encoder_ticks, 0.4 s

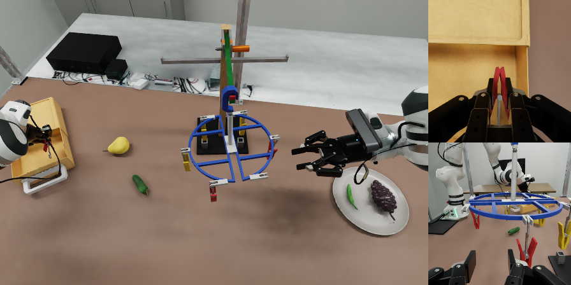R joints 1 17 7 -118 75 100 -131, 502 -194 288, -21 94 -27, 98 21 -5, 47. L joints -6 20 17 -136 -35 181 6, 573 721 97, 40 17 -90, 60 -79 11, 18. Camera 147 -15 839, 56 9 -82, 15 -99 0
2064,2239,2132,707,2900,3180,552,47,1984,2276,2244,501,1648,4104,2114,18

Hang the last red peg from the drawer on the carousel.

2074,2012,2157,430,3046,3186,476,46,1683,2111,2557,442,1879,3917,1841,0
